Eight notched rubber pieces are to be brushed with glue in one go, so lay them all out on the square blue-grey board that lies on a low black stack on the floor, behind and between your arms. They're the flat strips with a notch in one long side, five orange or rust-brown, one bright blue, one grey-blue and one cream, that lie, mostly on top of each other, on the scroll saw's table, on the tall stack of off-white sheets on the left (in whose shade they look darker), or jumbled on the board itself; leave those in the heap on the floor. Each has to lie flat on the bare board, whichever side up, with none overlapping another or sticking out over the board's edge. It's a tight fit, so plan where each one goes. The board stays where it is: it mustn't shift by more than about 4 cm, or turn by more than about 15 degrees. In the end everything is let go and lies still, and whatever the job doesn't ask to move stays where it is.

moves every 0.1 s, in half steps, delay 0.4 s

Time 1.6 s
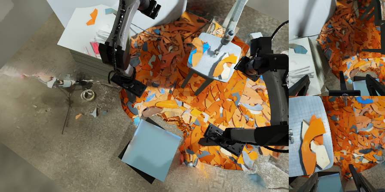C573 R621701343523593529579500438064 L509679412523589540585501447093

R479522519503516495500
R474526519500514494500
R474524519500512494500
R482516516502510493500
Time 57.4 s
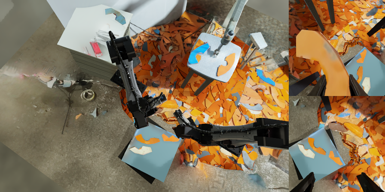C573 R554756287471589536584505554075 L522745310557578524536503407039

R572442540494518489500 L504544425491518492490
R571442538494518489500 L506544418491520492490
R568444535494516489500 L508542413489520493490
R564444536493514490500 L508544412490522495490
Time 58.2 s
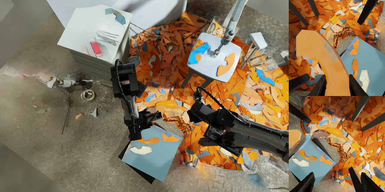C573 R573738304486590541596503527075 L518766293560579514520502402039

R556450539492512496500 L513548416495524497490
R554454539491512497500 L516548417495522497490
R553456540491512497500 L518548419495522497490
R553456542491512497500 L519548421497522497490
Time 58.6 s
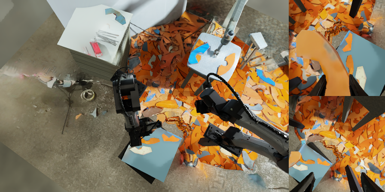C573 R582730312493591540599501515075 L519777283560580507511501401039

R551458542493512498500 L521550422497522497490
R550460545493510498500 L526550423497522499490
R550462545493512498500 L527548426497520499490
R549464549492512501500 L529548426497520499490
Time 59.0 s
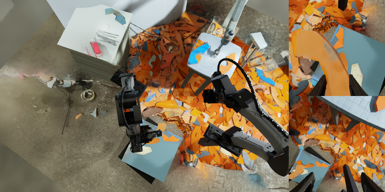C573 R591724321498593537600500504076 L519788272558582500500501400039

R549466549492512501500 L527548426499520498490
R550470551494512500500 L529550428499522498490
R548474552494512500500 L530550430499522498490
R549478554494512502500 L531548431501522497490
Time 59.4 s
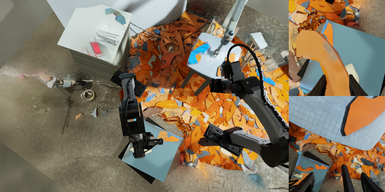C573 R599718331503594534600499494076 L521799262555583495490500401039

R550480558494512502500 L531548431501522497490
R548484558494512502500 L532546429499522498490
R546488559494512502500 L533546431499520498490
R541494556494512502500 L532542437501520497490
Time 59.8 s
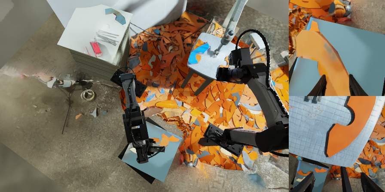C573 R608715342506595531599499485076 L524810253552585490480500402039

R537498549494510502500 L529536445501518497490
R528496535496508501500 L524524457503516497490
R522494522496506501500 L519516469503512497490
R517492515 L519512475503510495490
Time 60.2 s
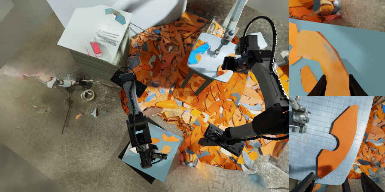C573 R616715355508596528597499478076 L527820243549586484471499404039

R513492506 L516514484503506495490
R508492498 L516514491503504495490
R502490493 L513514494503502495490
R501488491 L515510493503500495490
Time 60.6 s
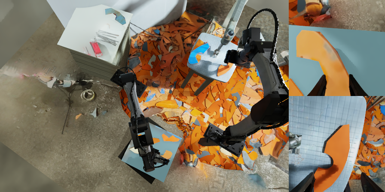C573 R620716362509596526596498473076 L529826236547586480464499407039

R502488493 L515508493500500494490
R502490493 L514506491500498494490
R503492495 L515506493500498494490
R501494496 L515502489500498494490
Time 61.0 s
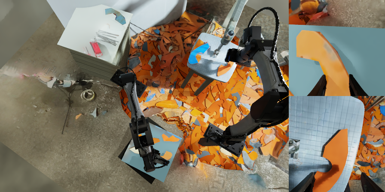C573 R621717364509596525596498473076 L529831236546587480461499408039

R499494498 L516494491500498494490
R500494500 L516490491498498494490
R500496500 L517488493498498492490
R500496500 L515488493498498492490
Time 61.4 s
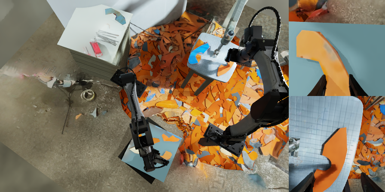C573 R621716363508597524596498473076 L529834236546587481461500408039

L515488493498498492490
R500496500 L515488493498498494490
L515488493500498494490
L512488492500500494490
L508490493
L503494495
L501494496
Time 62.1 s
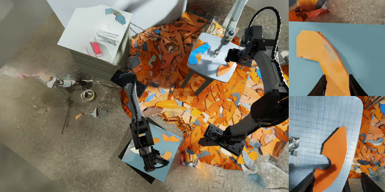C573 R621716363508597524596498473076 L529834236546587481462500408039

L501496496
L499496496
L499496496
L499498496
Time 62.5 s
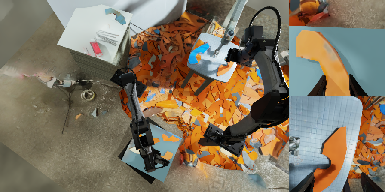C573 R621715363508597525596499473076 L531833235548586481462501408039

L499498496
L499496496
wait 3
R500518500500500500471 L499502496
R501530502500500500471 L498506492498504501490
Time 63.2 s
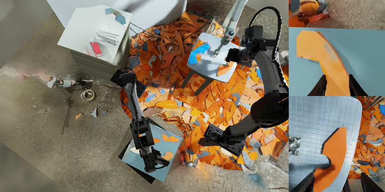C573 R621715363508596525596499473076 L531833235549585481462501408039

R501536502500500500483 L497508490
R500526506 L496510495
R501520510 L495516497
R501516508 L496520501
R500518506 L495524506
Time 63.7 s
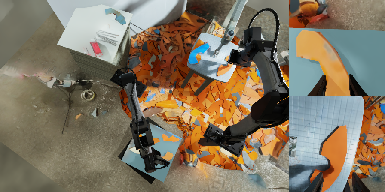C573 R621718362508597524596498473048 L531833234549585481461501408039

R501520504 L495528512
R501520504 L493534517
R501520504 L493534517
R501514504 L492530515
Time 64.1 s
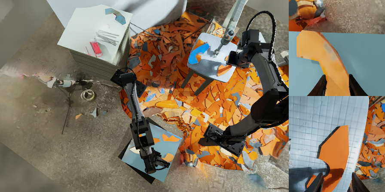C573 R621721363508597525596499473047 L532832232549585479461500408039

R499508504 L492526513
R499504504 L493524511
R501504502 L493524511
R501504502 L494524513
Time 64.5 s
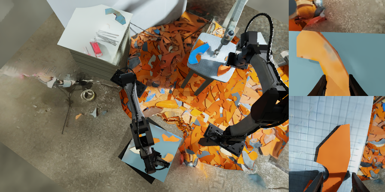C573 R621724363508596525596499473047 L532833232549585479461500408039

R500504500 L494522513
R500504500 L496514508
R500504500 L498504501
R500504500 L499498496
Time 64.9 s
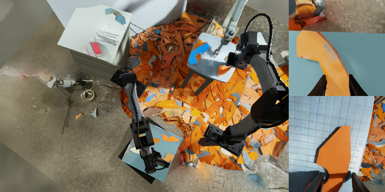C573 R621724363508596526596499473047 L532834232549585479461500408039

R500504500 L498498494
L498498494
L499498496
hold
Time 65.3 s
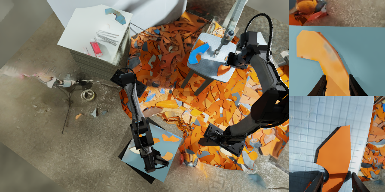C573 R621724363508596526596499473047 L531836234549585480461501408038

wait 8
R500502500500498500460 L497500499500502500518
R500500500500500500460 L500500500500502500518
R502500499500500500472 L500500500500502500517
R499500498500500500476 L504498505
R499502498498500501476 L502500508
R499502498498500501476 L502498508
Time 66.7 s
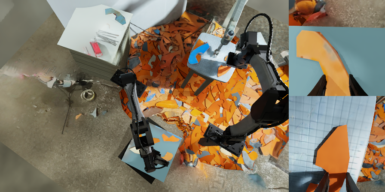C573 R621725363508596526596500473026 L531836234548585479460500408047

L503498503
R502500499 L505496503
R502500499 L504496501
R502500499 L504496501
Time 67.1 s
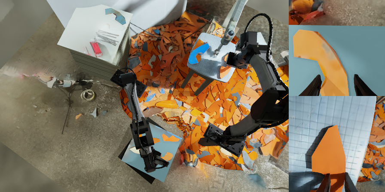C573 R621725363508596526596500473024 L530836233547586478459499409055

L504496501
L503496501
hold
hold
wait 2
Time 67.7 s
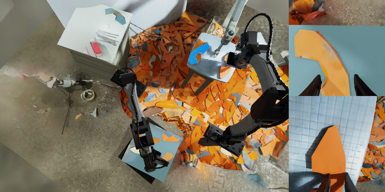C573 R621725363507596525596500473024 L531836234548585479459500409055

R499496498 L504486486498500501500
R499490498 L507472475494500500500
R500478500 L507460468491500499500
R500464500 L507450464491500499500
R500446500 L506446473493500498500
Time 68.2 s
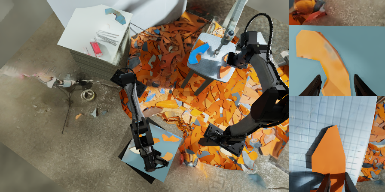C573 R621725363507596525596500473024 L531836234548585479459501409055

R499432503 L502448487
R488446483506496498490 L495452512498494501500
R480468462506492498490 L492454528499490503500
R465484438506488498490 L491448538496484501500
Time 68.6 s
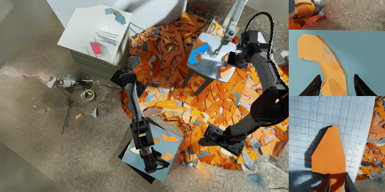C573 R621723363507597523596499473024 L531832232548585478459500409055

R458478427512484498490 L490440541494480502500
R448470430518482498490 L490432541492478501500
R449472439520480498490 L489428539489476499500
R451478444521480500490 L489426539487476498500
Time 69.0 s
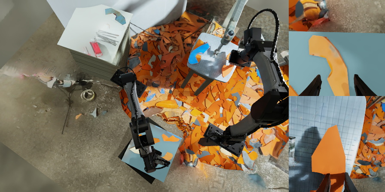C573 R621719360507597523596499474024 L531826236548586481461502408055

R451482446519480500490 L488430542489476499500
R451486446519482500490 L489432543489476499500
R449486447519482500490 L491434545489476499500
R449488447519482500490 L490434549491478499500
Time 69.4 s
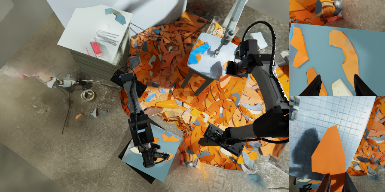C573 R614718347505597525598499482024 L529816247549586487470503405055

R450490449519482500490 L490434549492478501500
R452494448517484501490 L491434551494478500500
R455496449517486501490 L492434553494476500500
R456498449515486501490 L494436559496476501500
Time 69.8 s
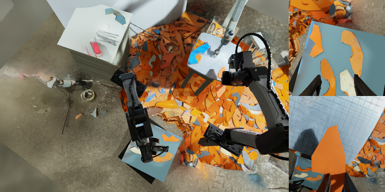C573 R607719336502596529600500493024 L527806256550586490480501402055

R456500449516486503490 L493438565498476501500
R455504449514488504490 L494438567498478501500
R456506449514488504490 L494440567500478500500
R455508449514488504490 L497440568501476502500
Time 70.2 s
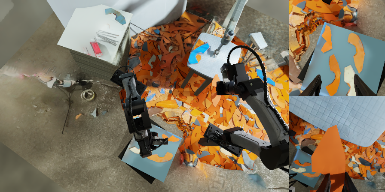C573 R599720326499595532600500505024 L525794264551586492489498401055

R456512449512488505490 L502440571501476502500
R457512451512490505490 L501442575501476502500
R458516453510490505490 L500442578503476501500
R458518453511490507490 L500444578505478503500
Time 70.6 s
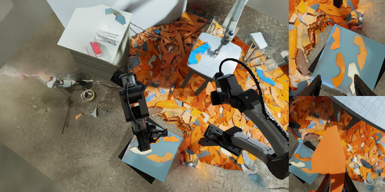C573 R591722316494594534599500517024 L524783274551586495498496400055

R456520453511490507490 L500444578505478503500
R454522454511490509490 L501444582505478503500
R451522457512490511490 L501446584508478504500
R451524459510490512490 L502446585508478504500
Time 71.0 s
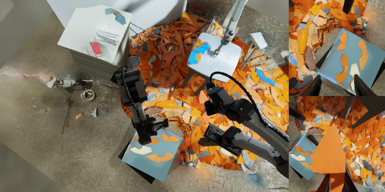C573 R584725306490594534596500529024 L524773283552586499508494401055

R447526458510490512490 L502448585508478506500
R443530459510490512490 L501448588510478505500
R442534457508488512490 L500450586510480505500
R442538457506488513490 L500454586511480507500
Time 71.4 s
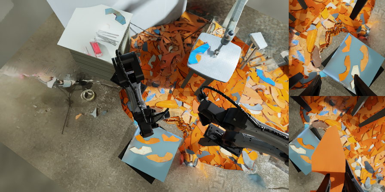C573 R577731296486594532591499542024 L525762293552586502518491402055

R440540458507486515490 L501456588511482507500
R436538457505486517490 L500458586511482509500
R434540458505484517490 L501460582511486509500
R432542457505484517490 L501460577512488511500
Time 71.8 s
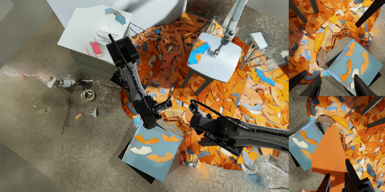C573 R570738287483594530585498553024 L528751303552585506528490405055

R432542457504484518490 L503460568510490512500
R432544457503482516490 L509458560507490510500
R433544454501482516490 L513456553506490511500
R432546452501480516490 L514458550504492511500
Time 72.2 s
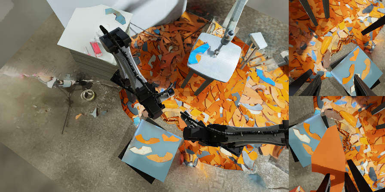C573 R564747278481594527578498563024 L530743316551585513539490409055

R434548450499478517490 L515460548501494510500
R434548450499478515490 L516462545499494511500
R435548447499476515490 L518464543499496511500
R434548443496474514490 L523464539499496509500
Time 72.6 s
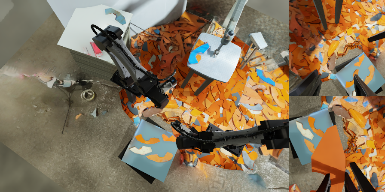C573 R556756271479595525570497572024 L533736327548585520548494413055

R427546441495472516490 L524466536499496509500
R422544439493472517490 L528466535496496508500
R424546438495470516490 L532468534496496508500
R427548437494470514490 L534472535496496508500
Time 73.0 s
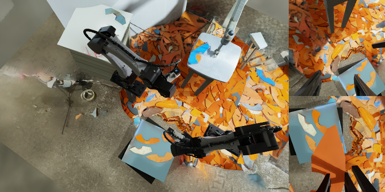C573 R552768265479595522561495579024 L537730337544586525556496417055

R430548438494470513490 L536476533496498508500
R434550439494470513490 L538478532494498506500
R436550438495470510490 L544478532494498506500
R443552438495468510490 L546478532493498504500
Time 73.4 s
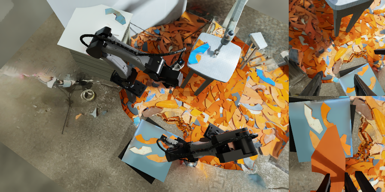C573 R545779258477596518550496587024 L541725345541587529562498421055

R445554438496468508490 L550478532493498504500
R447556439496468508490 L552480532492498502500
R449556439495468506490 L555480533492496502500
R453556439495468506490 L555482533492496502500
